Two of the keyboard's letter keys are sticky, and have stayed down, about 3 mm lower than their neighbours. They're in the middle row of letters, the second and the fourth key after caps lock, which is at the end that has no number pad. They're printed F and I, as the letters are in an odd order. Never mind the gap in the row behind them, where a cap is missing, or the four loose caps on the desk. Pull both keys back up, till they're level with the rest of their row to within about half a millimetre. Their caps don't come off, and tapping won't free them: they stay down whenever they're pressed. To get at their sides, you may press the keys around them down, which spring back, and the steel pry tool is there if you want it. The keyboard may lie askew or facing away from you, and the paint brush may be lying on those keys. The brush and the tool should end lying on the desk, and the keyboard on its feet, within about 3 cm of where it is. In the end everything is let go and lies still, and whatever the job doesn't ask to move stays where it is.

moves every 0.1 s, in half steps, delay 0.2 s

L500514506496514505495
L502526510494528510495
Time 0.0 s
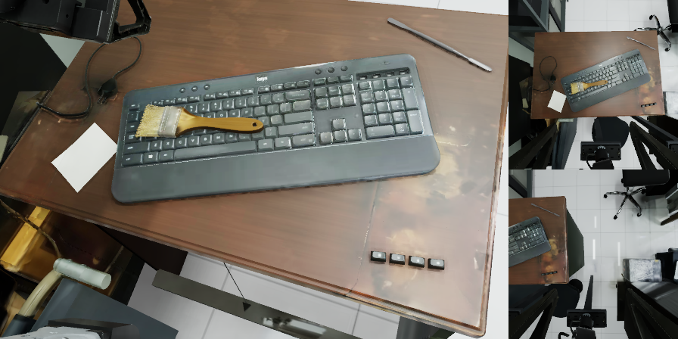C560 R583566279514588544594502466093 L455563325516588545594500466093

L503548515491542514492
L505560519490548515492
L505566522490552515492
L508562525493554515492
L508562528493556515492
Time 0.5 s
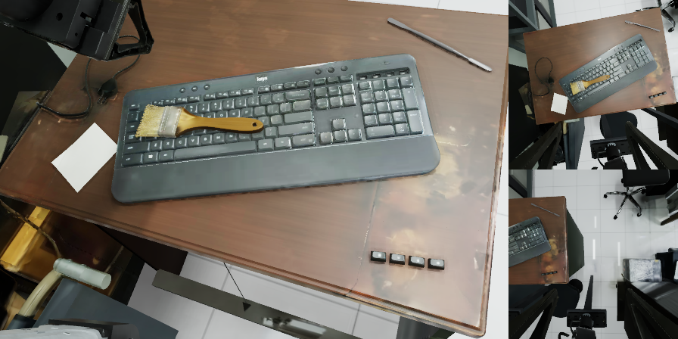C560 R583566279514588544594502466093 L455572328516592535586505448081

L507562526494556513492
L507562526493556512492
L506564524493554512492
L506562524491554514492
L506564521491554514492
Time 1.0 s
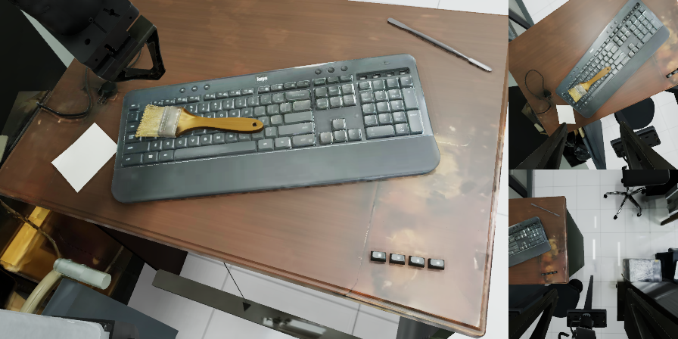C560 R583566279514588544594502466093 L456585333516596524565508424066

L507566519491556514492
L504568517490556515492
L504568517490556518492
L504568517490556518495
L504570514489556517500
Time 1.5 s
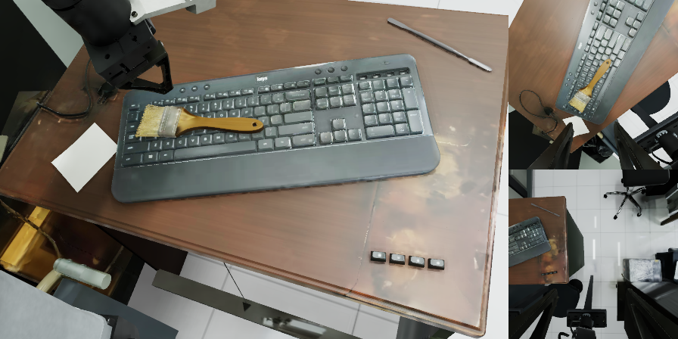C560 R583566279514588544594502466093 L456598338513598513538507408051

L501570511487554518500
L501570508487554518500
L503566503489550517500
L501550498490540512500
L500542494491534511500
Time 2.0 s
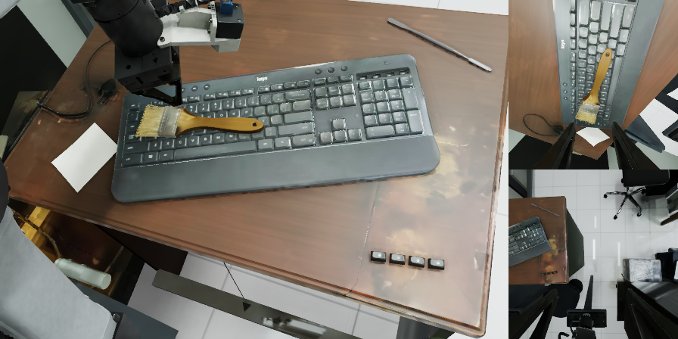C560 R583566279514588544594502466093 L456611342505600505507505400049

L500536494489530509500
L501536490489528509500
L502536488488524508500
L500526487490518505500
L502524486492512504500
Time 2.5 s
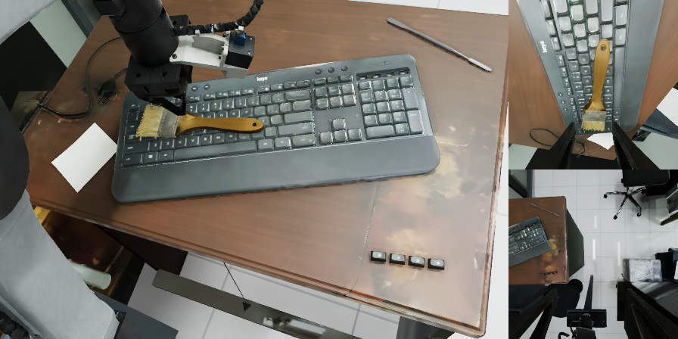C560 R583566279514588544594502466093 L456617343500600503491503400049

L502524486490508502500
L503528484490506502500
L503528484492504501500
L504524483492504501500
L503516484492504501500
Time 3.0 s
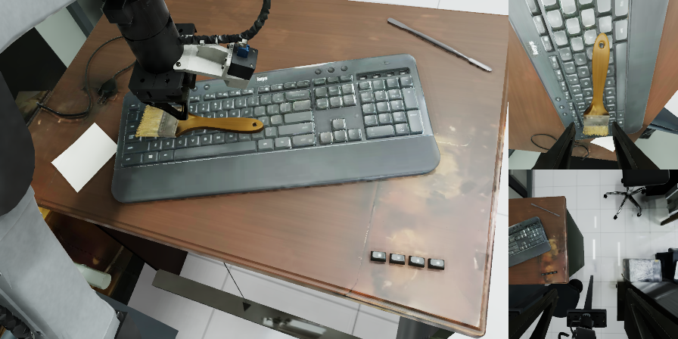C560 R583566279514588544594502466093 L456620343499600503487503401049

L503510487492504501500
L504508485492504501500
L503508484490504499500
L503508484490504499500
L503508484492504501500
L503504484492502501500
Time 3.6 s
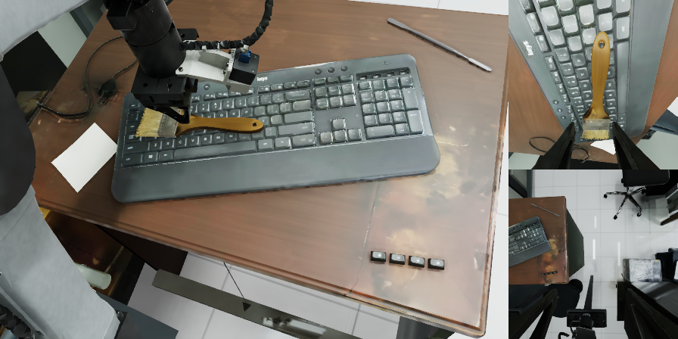C560 R583566279514589544594502466093 L456622343499600502486502401049

L503500487494502500500
L501500490
L498500496
hold
hold
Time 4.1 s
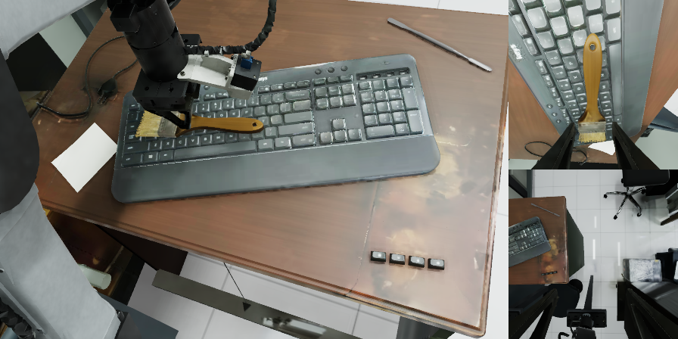C560 R583566279514589544594502466093 L456622341498600499485499401049

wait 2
L506514502
L509524502
L510532503
L513532506
L511520509
L509516511504498498500
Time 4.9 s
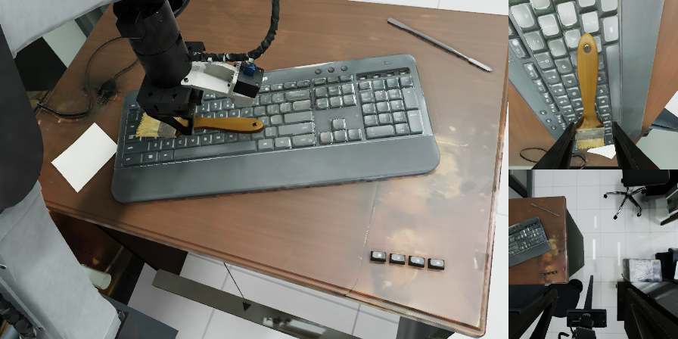C560 R583566279514589544594502466093 L457626340498600497484496401049

L505516510504496498500
L505522507
L506524505
L505522507
L506514508505498497500
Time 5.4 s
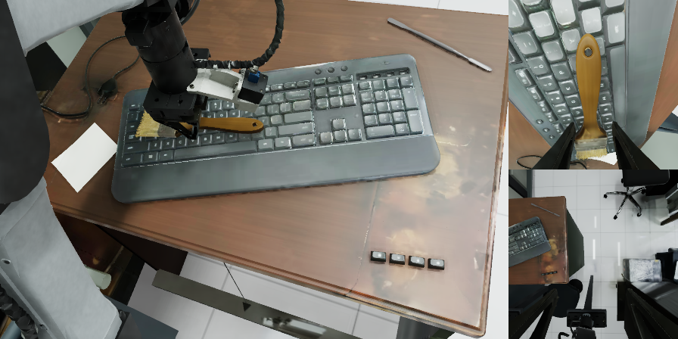C560 R583566279514589544594502466093 L457629340498600497484496401049

L506508508505498497500
L506504508504498498500
L506502508
L506502508
L506502508
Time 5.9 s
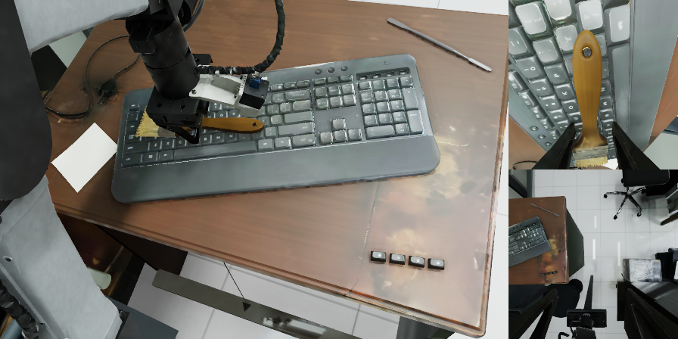C560 R583566279514589544594502466093 L457631341498600497484497401049

L505502507
L505502504
hold
hold
hold
hold
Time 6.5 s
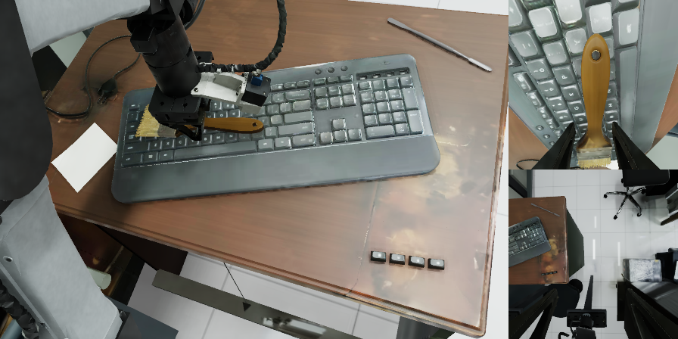C560 R583566279514589544594502466093 L458631342499600499484499401049

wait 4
L500502497500500500495
L500502497500500500495
L498500499500500500492
L498498496499500502492
L500498494497500500492
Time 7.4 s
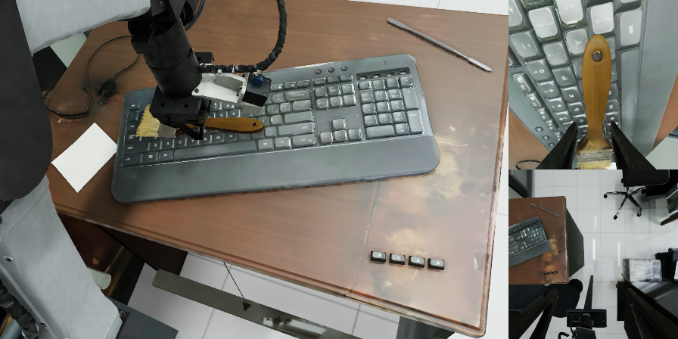C560 R583566279514589544594502466093 L458631342499600500485500401042

L498498490497500500492
L498480490496500502492
L496464489494500500492
L493438505494500500492
L493414530500500500492
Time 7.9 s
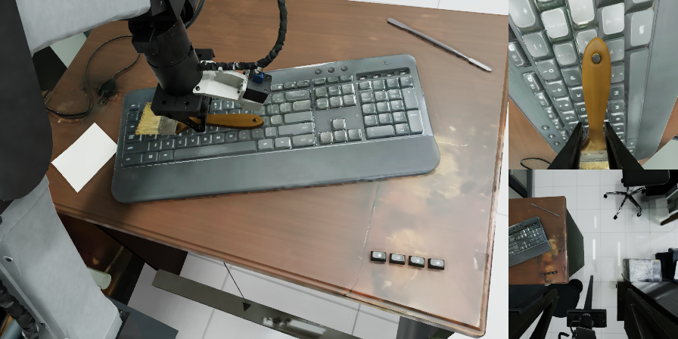C560 R583566279514589544594502466093 L458631342499600500485500401028

L488422573508500499492
L486452588508500499492
L475484589502500501492
L477496562500500500493
L477494567503502500495
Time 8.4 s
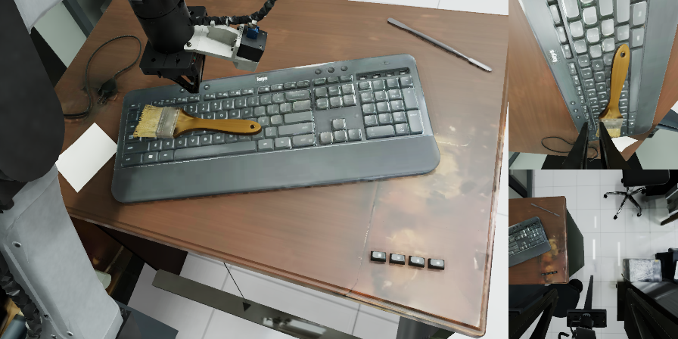C560 R583566279514589544594502466093 L458620353499600500485500401013

L478488576506502500495
L477490598508502499495
L479494574508502499500
L478516560
L480532554
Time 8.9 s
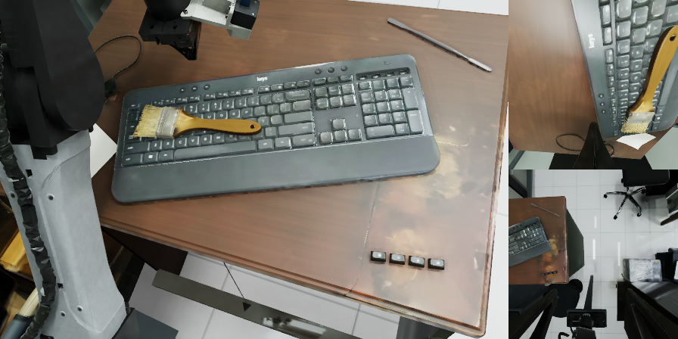C560 R583566279514589544594502466093 L456620367499600501486501401000

L482540568508502499500
L482534555508500499506
L483530538511500499500
L488522537514500499500
L489526535517502499500
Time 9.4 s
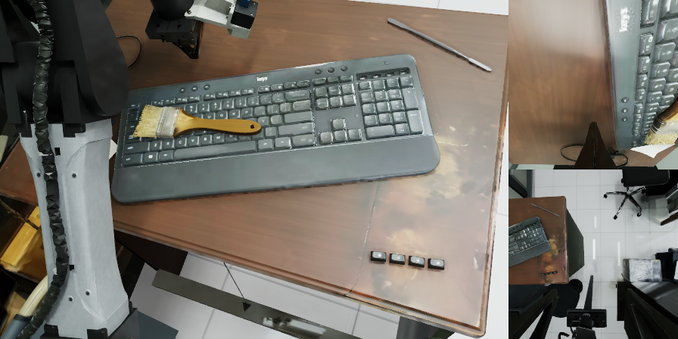C560 R583566279514589544594502466093 L454628372499600497485497401000

L489522535517500499500
L488518537517500499500
L488502539517500499500
L489500538517500499500
L489506532514500499500
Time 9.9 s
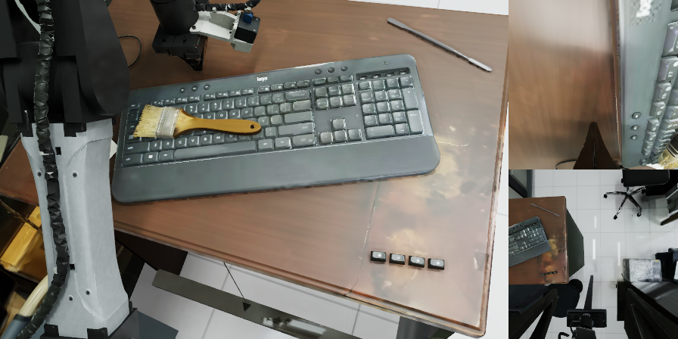C560 R583566279514589544594502466093 L454634372499600498485498401000

L488510529514500499500
L488512529514500499500
L487508531514500499500
L489500532514500499500
L489498532514500499500
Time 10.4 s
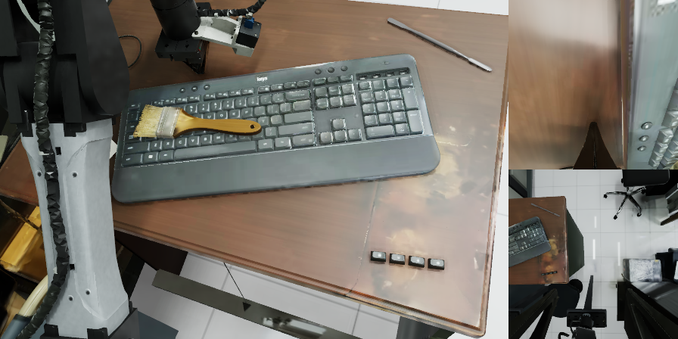C560 R583566279514589544594502466093 L454637372499600499485498401000

L489498532514500499500
L487498534514500499500
L489498532514500499500
L490498531513500500500
L492498522508500499500
L495498512
hold
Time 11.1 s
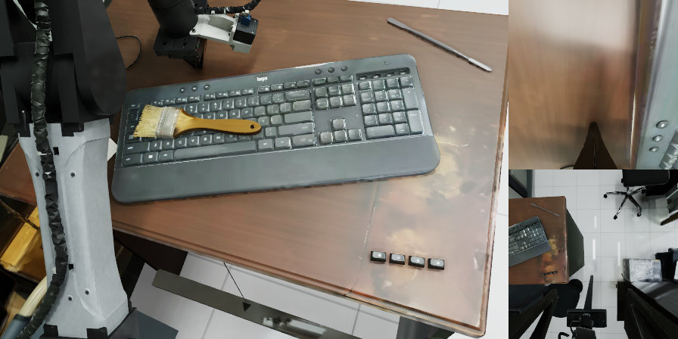C560 R583566279514589544594502466093 L453637376500600504485504401000

hold
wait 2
L501474498497500500540
L503448497496500502540
L505416478496500502524
L506398453492500501500
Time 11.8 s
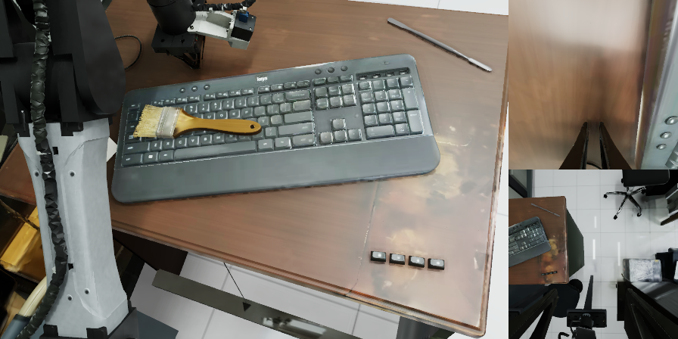C560 R583566279514589544594502466093 L453634378500600506485506401039

L509416418487500502500
L513414407493500502500
L516420409
L522440409
L524464410502498501500
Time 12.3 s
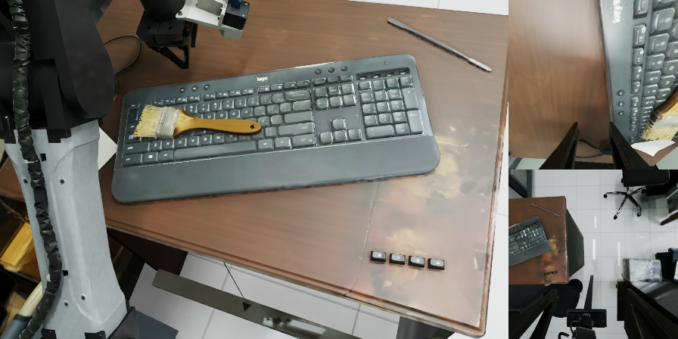C560 R583566279514589544594502466093 L453623367500600500484500401040

L521478416
L518482432
L517482449507498501500
L516484456508498499500
L514486465507498501500
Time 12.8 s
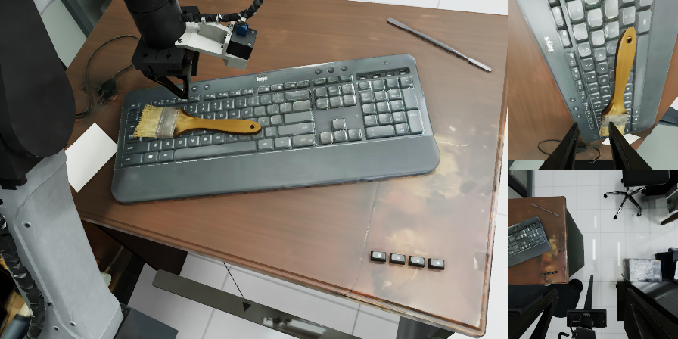C560 R583566279514589544594502466093 L456621350499600496484496401040

L511486468507496501500
L511488478507496501500
L509492484508496499500
L507496485507498501500
L507498485507498501500
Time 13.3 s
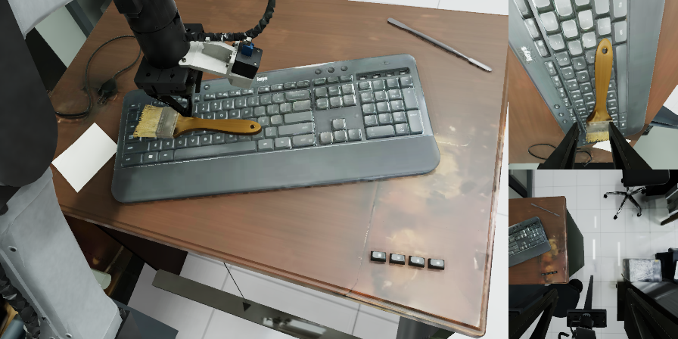C560 R583566279514589544594502466093 L457622344499600496484496401040

L507496488507498501500
L507494488508498499500
L508490491508498499500
L506486492508498499500
L508482496507498501500
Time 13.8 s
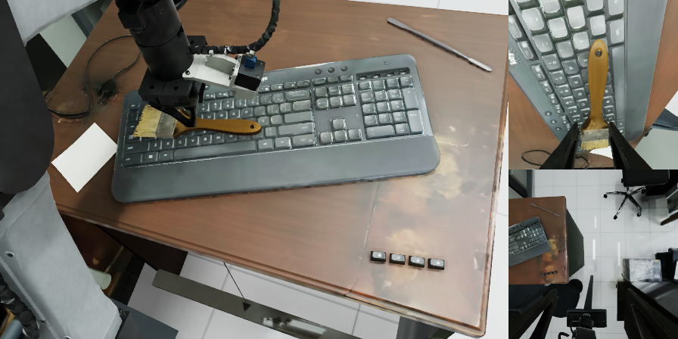C560 R583566279514589544594502466093 L457625342499600495484495401040

L507482495507498501500
L507482495507498501500
L504482495507498501500
L504484495506498500500
L501490498
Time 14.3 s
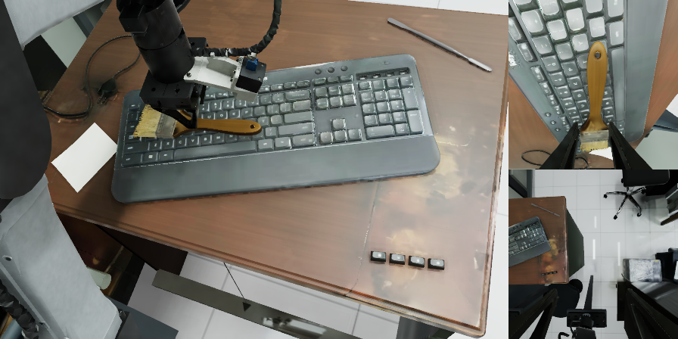C560 R583566279514589544594502466093 L458624342499600497484497401040

hold
L498504499
L498504499
hold
hold
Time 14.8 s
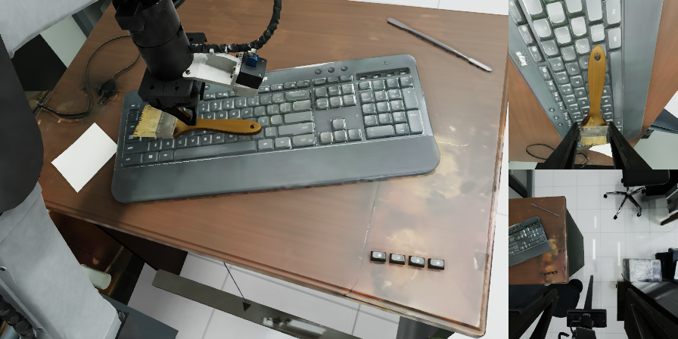C560 R583566279514589544594502466093 L458623342500600499485499401040

hold
L498514499
L497524497
L497530497499502502500
L496528502
L498518506
L497520503
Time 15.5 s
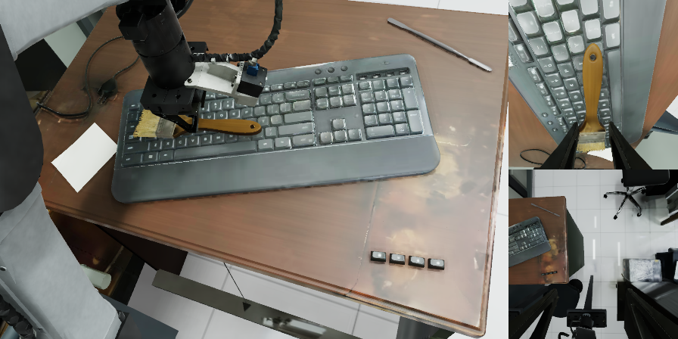C560 R583566279514589544594502466093 L458626341499600499485499401040

L497522503
L497528500
L499528502499504502500
L499526502
L499522502
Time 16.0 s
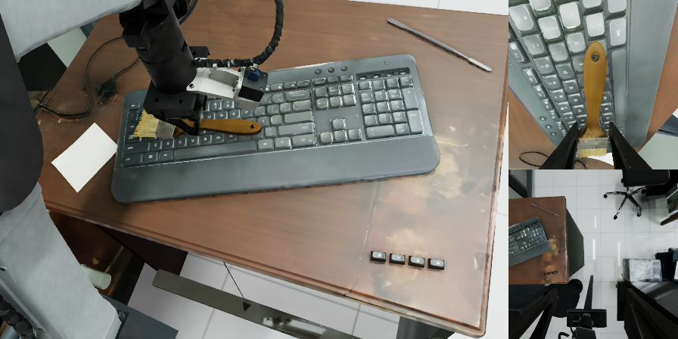C560 R583566279514589544594502466093 L458628341499600500485500401040

L499518502
L500516500
L498516499494504500500
L498516499494504500500
L500514497
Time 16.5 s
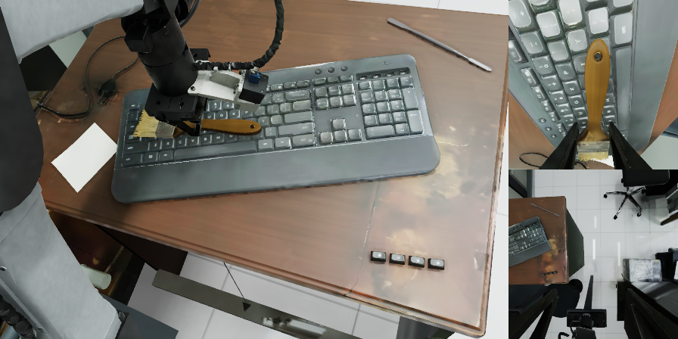C560 R583566279514589544594502466093 L458629341499600501485501401040

L498508499
hold
hold
hold
L500500500500500500494
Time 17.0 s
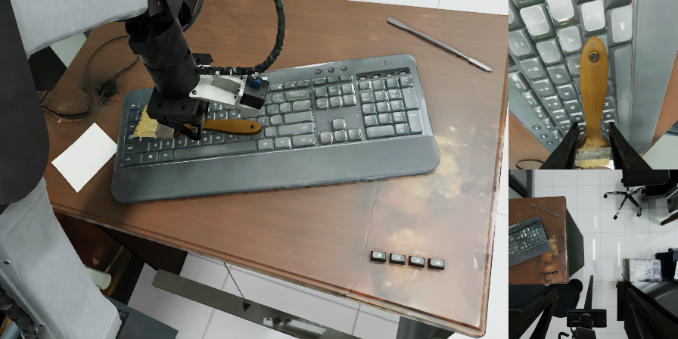C560 R583566279514589544594502466093 L458631341498600499483499401040

L500500500500500500494
L500500500500498500488
L500500500500498500488
L500500500500498500488
L500500500500498500488
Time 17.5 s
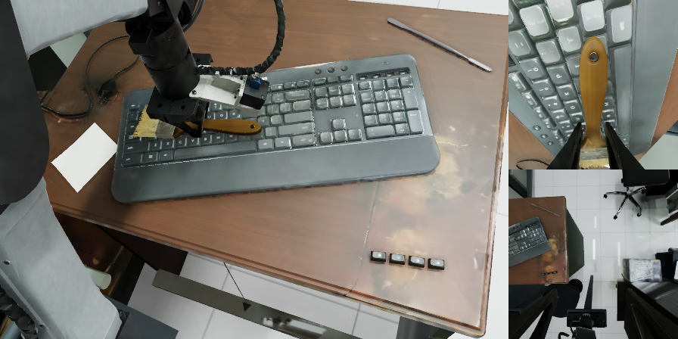C560 R583566279514589544594502466093 L458631341498600499483499401025

L500500500500498500488
L500500500500500500488
L500500500500500500494
L500500500500500500494
L500496500500500500494
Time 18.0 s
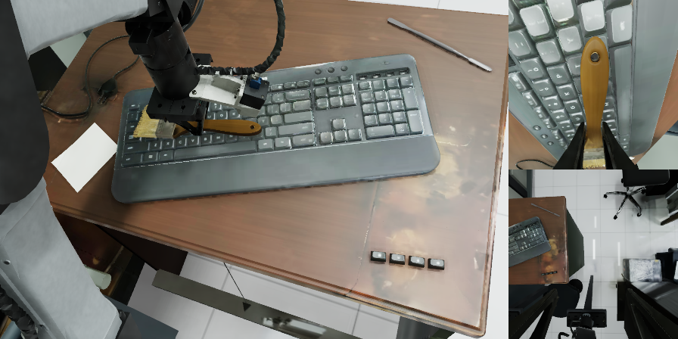C560 R583566279514589544594502466093 L458631341499600499483499401024

L500494500500500500504
L500482500
L500472500
L500456500
L500442503
L500450500
L500462497
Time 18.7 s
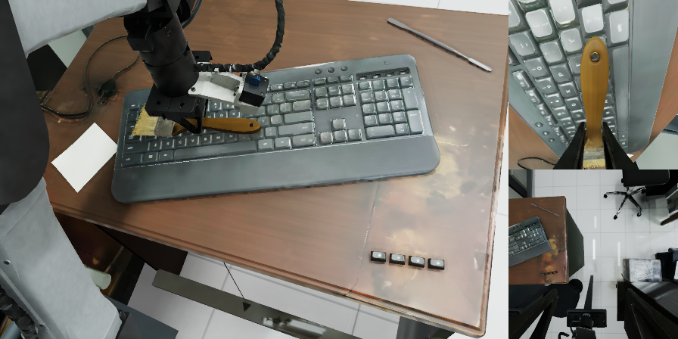C560 R583566279514589544594502466093 L458628341498600498483498402024

L498474493
L500474494
L501474498
L500474500
L500476503
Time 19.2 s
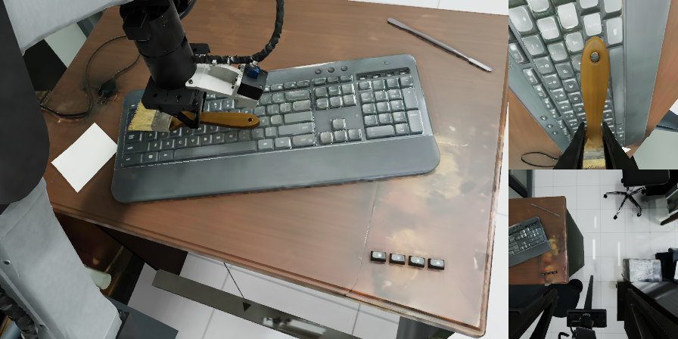C560 R583566279514589544594502466093 L458627341498600497483496402024

L500478503
L500486503
L500496500
hold
hold
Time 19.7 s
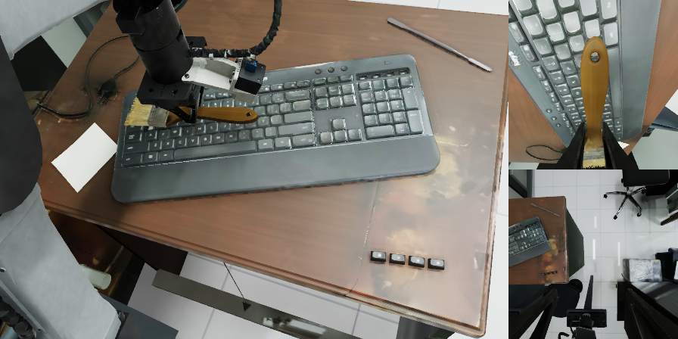C560 R583566279514589544594502466093 L458623341499600499483499401024

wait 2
L496502523501498498500
L494500547
L492500574503500500500
L486512585498498499500
L482522571
L479522569493500499500
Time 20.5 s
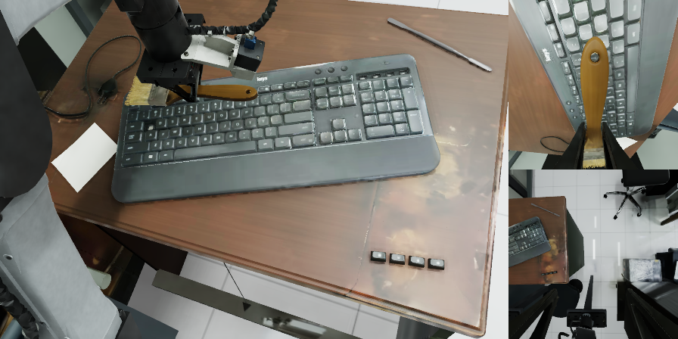C560 R583566279514589544594502466093 L458620352499600505484505401024

L482518568493502499500
L482516574493502499500
L483536572493502499500
L484556560490502499500
L485568542489502501500
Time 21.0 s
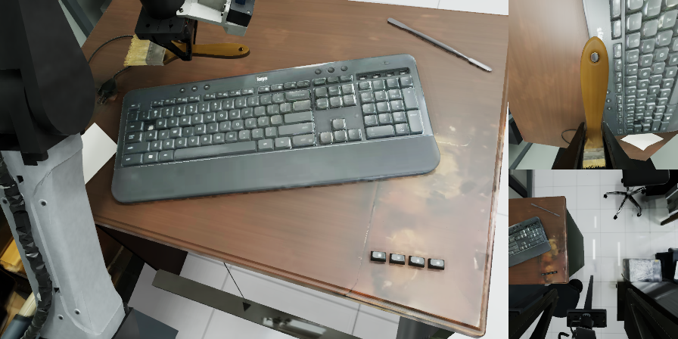C560 R583566279514589544594502466093 L455619371500600508485508401024

L489560522487502500500
L492558509490502499500
L494554500493502499500
L494558500
L494564500496500499500
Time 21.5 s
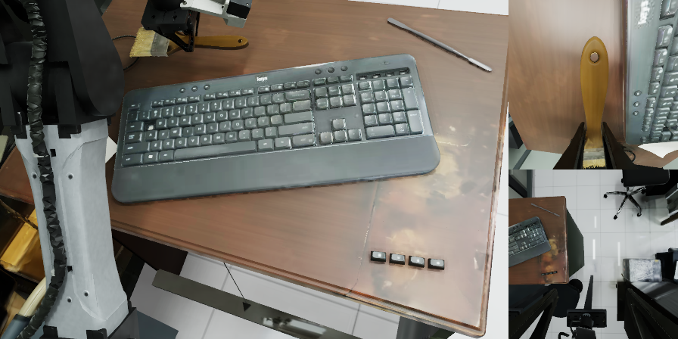C560 R583566279514589544594502466093 L453625376499600506485506401024

L493558505
L495552506
L494546508
L495550503
L494554500
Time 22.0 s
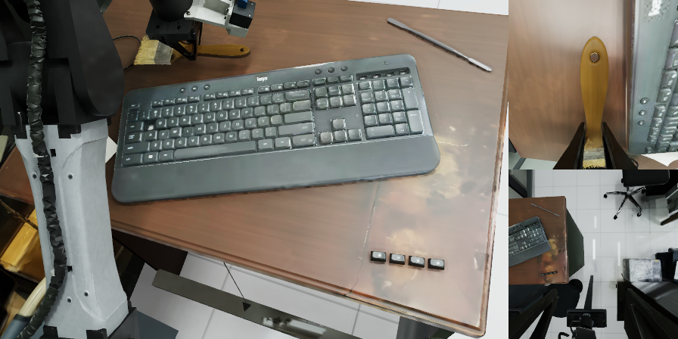C560 R583566279514589544594502466093 L453630377499600506485506401024

L494552500
L494546500
L494542500
L494540498
L494538498
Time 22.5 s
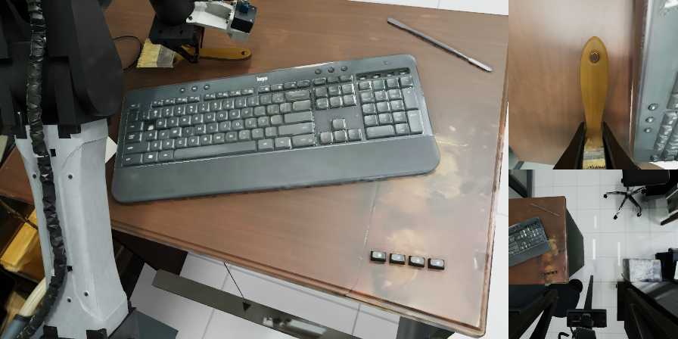C560 R583566279514589544594502466093 L453632377499600506485506401024

L494538498
L494538498
L495536496
L498528496
L501512498
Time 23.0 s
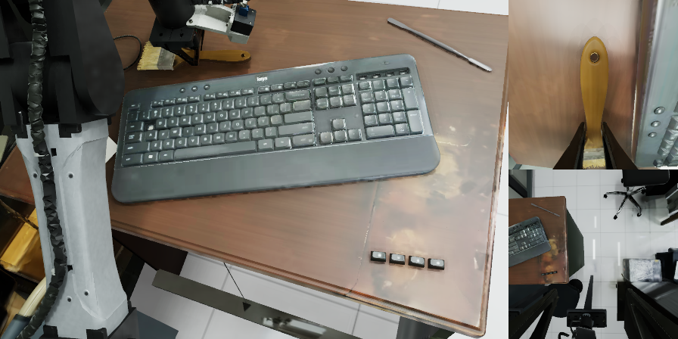C560 R583566279514589544594502466093 L452635377499600505485505401024

hold
hold
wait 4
L503500503501500498519
L502500501501500498519
L502500501501500498513
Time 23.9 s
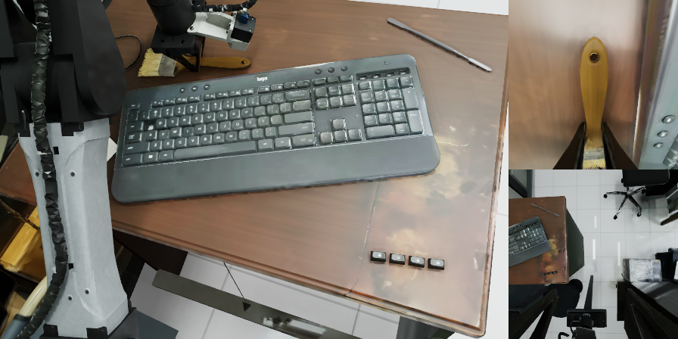C560 R583566279514589544594502466093 L452637376500600504485504401029

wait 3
L497492497
L498486496
L500460497
L498432496
L497422497500484500500
L498428496499468502500
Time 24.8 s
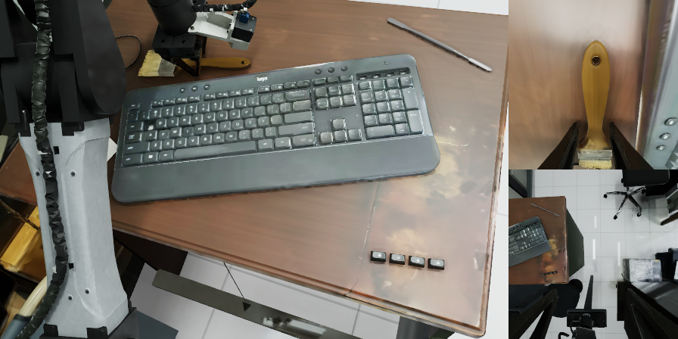C560 R583566279514589544594502466093 L453635377501600504484504401042

L496440483494454500500
L495446475494444500500
L494452466493440502500
L494448464494440500500
L494442461499438502500
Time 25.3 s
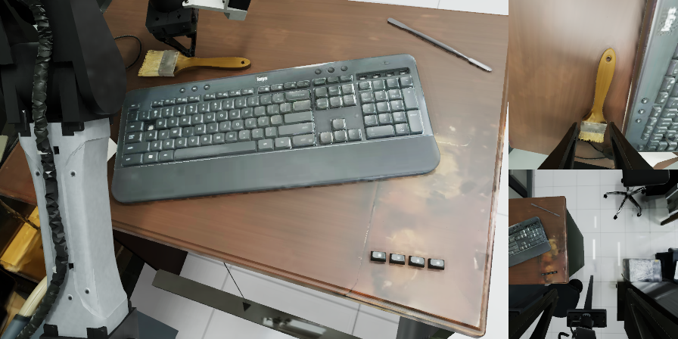C560 R583566279514589544594502466093 L453626377501600504507504400042

L495434456500438503500
L493434452503438503474
L493438455505438504474
L493448455505438504486
L494454461507438504500
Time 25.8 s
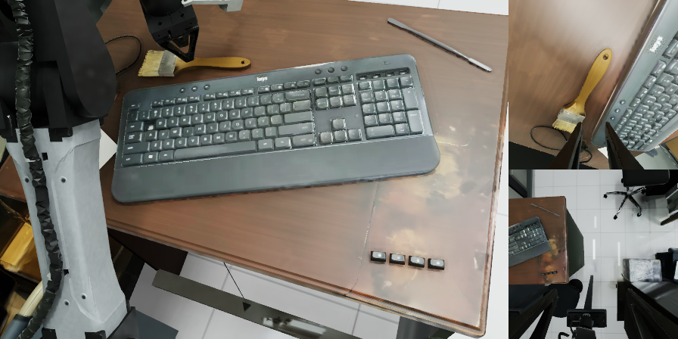C560 R583566279514589544594502466093 L452623369500600498540498408017

L494460464509440505500
L494460466510440503500
L495460469512440505500
L493462471512438505500
L495464469512438505500
